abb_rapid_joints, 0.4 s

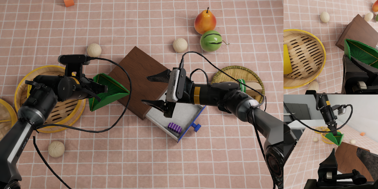R joints 17 102 -53 -81 -55 45, 342 -15 172, 26 91 -33, 96 -26 4, 65. L joints -17 93 -68 -12 43 -3, 371 151 141, 36 -25 -90, -17 -96 20, 4. Camera 16 7 941, 38 0 -93, -5 -100 -2
T_ROB_R: MoveAbsJ [16.6,102.4,-53.4,-80.7,-54.5,45.0], vmax, fine, tool0;
T_ROB_R: g_MoveTo 65.2;
T_ROB_L: MoveAbsJ [-17.2,93.4,-68.0,-11.9,42.8,-2.8], vmax, fine, tool0;
T_ROB_L: g_MoveTo 3.8;

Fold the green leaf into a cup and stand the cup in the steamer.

T_ROB_R: MoveAbsJ [18.7,97.7,-47.5,-73.5,-44.8,36.9], vmax, fine, tool0;
T_ROB_R: g_MoveTo 65.9;
T_ROB_L: MoveAbsJ [-10.3,92.6,-66.0,-6.9,41.7,0.2], vmax, fine, tool0;
T_ROB_L: g_MoveTo 0.4;
